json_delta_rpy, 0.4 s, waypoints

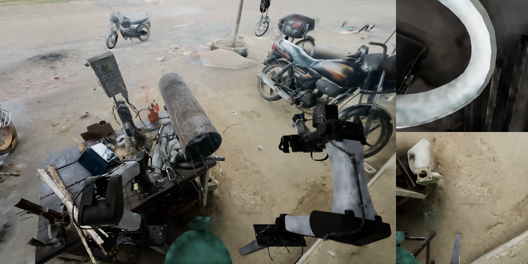R 273 -347 302, 44 3 -90, 3 -100 -2, 95. L 211 321 14, 0 0 -100, -88 -47 0, 17. Camera -124 41 850, 66 1 -75, 0 -100 -2

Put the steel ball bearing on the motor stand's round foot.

{"right": {"position": {"x": -0.1, "y": 0.1, "z": 0.1}}, "left": {"position": {"x": 1.7, "y": 6.8, "z": 46.3}, "rotation": {"roll": -0.8, "pitch": -0.4, "yaw": 0.5}}}
